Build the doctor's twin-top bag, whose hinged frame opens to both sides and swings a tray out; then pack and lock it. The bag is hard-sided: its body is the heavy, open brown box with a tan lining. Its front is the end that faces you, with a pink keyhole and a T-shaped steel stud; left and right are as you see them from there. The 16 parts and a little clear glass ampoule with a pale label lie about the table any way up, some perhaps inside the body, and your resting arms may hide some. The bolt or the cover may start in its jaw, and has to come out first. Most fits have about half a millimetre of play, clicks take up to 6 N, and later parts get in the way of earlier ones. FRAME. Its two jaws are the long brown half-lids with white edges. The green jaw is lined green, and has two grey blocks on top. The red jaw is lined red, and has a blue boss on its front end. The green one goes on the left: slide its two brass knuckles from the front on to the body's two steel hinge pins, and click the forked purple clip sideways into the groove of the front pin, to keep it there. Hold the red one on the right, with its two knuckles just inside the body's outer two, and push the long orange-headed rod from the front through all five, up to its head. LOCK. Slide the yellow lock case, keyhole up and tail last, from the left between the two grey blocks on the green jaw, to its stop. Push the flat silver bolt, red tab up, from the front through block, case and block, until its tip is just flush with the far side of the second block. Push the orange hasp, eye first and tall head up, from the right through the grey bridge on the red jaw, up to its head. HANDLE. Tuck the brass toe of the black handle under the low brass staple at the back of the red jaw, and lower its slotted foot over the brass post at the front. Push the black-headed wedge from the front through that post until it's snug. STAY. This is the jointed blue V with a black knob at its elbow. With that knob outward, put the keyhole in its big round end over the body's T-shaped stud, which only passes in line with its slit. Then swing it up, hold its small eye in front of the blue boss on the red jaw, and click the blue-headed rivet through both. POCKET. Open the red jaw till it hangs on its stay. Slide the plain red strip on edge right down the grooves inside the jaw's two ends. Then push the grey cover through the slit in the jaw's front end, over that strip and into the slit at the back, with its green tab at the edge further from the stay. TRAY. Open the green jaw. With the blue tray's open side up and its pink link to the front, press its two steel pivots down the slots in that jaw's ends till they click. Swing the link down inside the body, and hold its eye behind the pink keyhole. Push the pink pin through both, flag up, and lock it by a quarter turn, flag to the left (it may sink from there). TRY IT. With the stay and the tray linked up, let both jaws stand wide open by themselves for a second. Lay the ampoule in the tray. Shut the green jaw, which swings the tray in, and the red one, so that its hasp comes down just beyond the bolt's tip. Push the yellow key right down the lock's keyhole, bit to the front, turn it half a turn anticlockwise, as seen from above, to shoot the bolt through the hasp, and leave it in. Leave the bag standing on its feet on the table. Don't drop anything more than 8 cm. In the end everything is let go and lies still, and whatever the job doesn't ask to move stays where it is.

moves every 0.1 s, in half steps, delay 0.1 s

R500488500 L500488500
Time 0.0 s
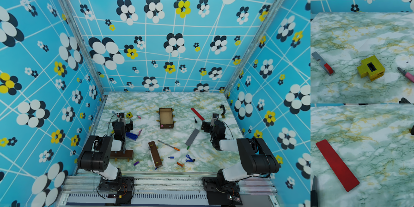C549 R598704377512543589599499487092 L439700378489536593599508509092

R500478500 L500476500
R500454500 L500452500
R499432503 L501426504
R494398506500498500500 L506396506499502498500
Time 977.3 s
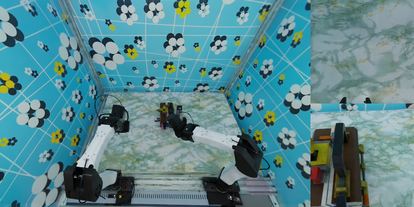C549 R536680371505554584600501493000 L446683351500591541600500499020

R573512481468488488500
R573512473467488490500
R575516468466488491500
R572518464467486493500
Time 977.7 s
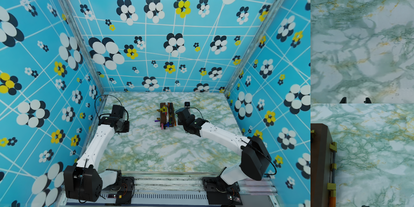C549 R550680373510563577599494492000 L446683351500591541600500499020

R572522457465486494500
R571524448463486495500
R565528443462486496500
R566530433461486499500
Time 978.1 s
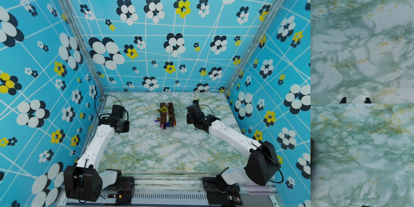C549 R564680372512571569599491492000 L446683351500591541600500499020

R564532427461484502500
R560530424463484505500
R553528420462484508500
R540526419463484510500
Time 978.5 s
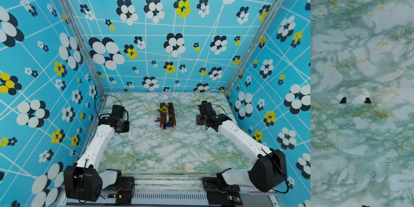C549 R577681367512579560599491493000 L446683351500591541600500499020

R531526420466484510500
R518524429471486510500
R509524434475486509500
R503522438478486510500
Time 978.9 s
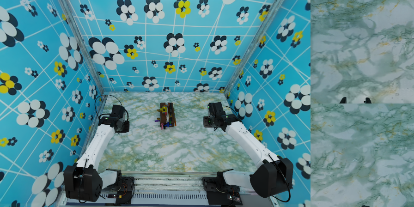C549 R585681361509585552600492495000 L446683351500591541600500499020

R502520441479488511500
R498518446481490510500
R494518451483490511500
R491516453485490510500
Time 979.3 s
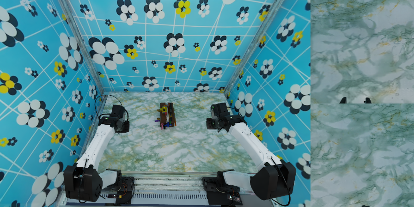C549 R589682357507588547600494496000 L446683351500591541600500499020

R494514454485492510500
R494514451485492510500
R492516455485492510500
R488514460488492510500
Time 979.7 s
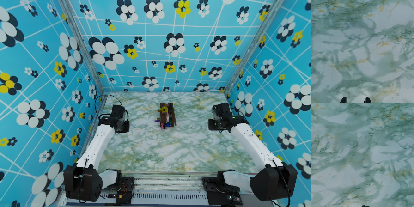C549 R590682355506589545600495496000 L446683351500591541600500499020

R484514465489492509500
R482514466490492507500
R484514468490492507500
R484514468490492507500
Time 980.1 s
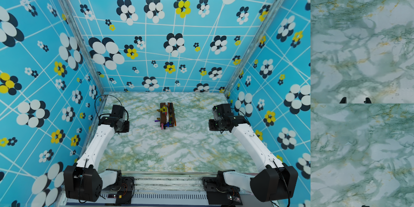C549 R591682354505589545600496497000 L446683351500591541600500499020

R484514468490492507500
R484514468490492507500
R484514468491494508500
R484514468491494508500
R484514468491494508500
R483514470491494508500
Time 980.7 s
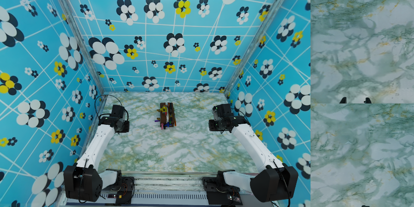C549 R591682354505589544600496497000 L446683351500591541600500499020

R483514470490494507500
R483514470490494507500
R483514470490494507500
R483514470491494508500
R485514469491494508500
R488512474493496507500
R489508479493496504500
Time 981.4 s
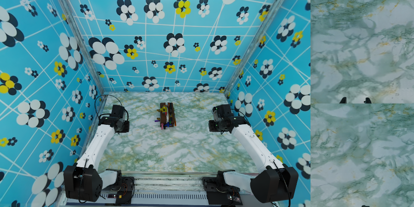C549 R590683352504590543600497498000 L446683351500591541600500499020

R487508480493496504500
R490508481493496504500
R490508481493496504500
R491508482494496506500
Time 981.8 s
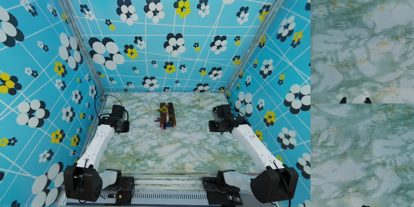C549 R590683352504590543600497498000 L446683351500591541600500499020

R489506483494496506500
R489506483494496506500
R489506483495496503500
R489506483495496503500
R488506482495494503540
R486506483496494505540
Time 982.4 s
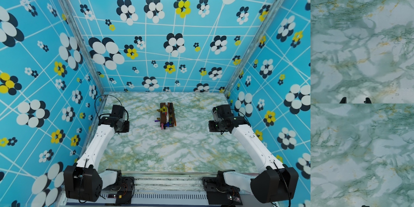C549 R590683352503590543600497498007 L446683351500591541600500499020

R486506483496494505524
R488506482495496503500
R489506483495496503500
R489508483495496503500
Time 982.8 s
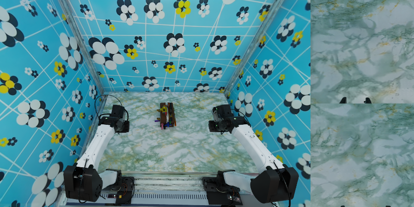C549 R590683352503590543600497498039 L446683351500591541600500499020

R488506482494496506500
R486506483494494506500
R486506483495494503500
R489506483495496503500
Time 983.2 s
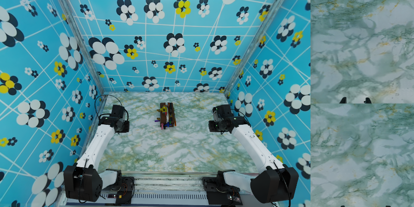C549 R590683352503590543600497498039 L446683351500591541600500499020

R489506483495496503500
R488506482495496503500
R486506483496496505500
R486506483494496506500
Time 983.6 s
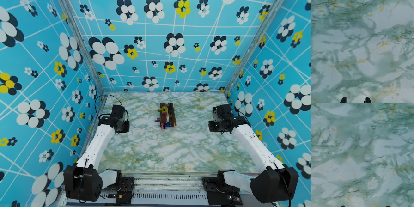C549 R590683352503590543600497498039 L446683351500591541600500499020

R486506483494494506500
R486506483496496505500
R489506483495496503500
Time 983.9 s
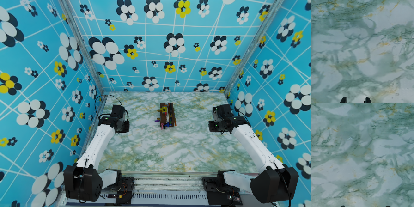C549 R590683352503590543600497498039 L446683351500591541600500499020

R489506483495496503500
R489506483495496503500
R489506483496496505500
R486506483496496505500
R486506483496496505500
R489506483495496503500
R489506483495496503500
R487506484496496505500
R486506483494496506500
R486506483494496506500
R489506483495496503500
R489506483495496503500
R489506483495496503500
R487506484496496505500
R486506483496496505500
R487506484496496505500
R489506483496496505500
R487506484496496505500
R489506483495496503500
R489506483495496503500
done
